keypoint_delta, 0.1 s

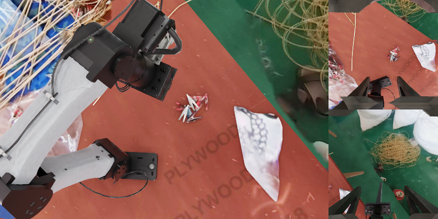R 366 518 257, 3 86 51, 100 0 -6, 92. L -173 657 188, 5 99 9, 89 -1 -45, 60. Camera 844, -23 96 18, 97 23 0

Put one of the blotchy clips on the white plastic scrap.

L539545490479502480498501479
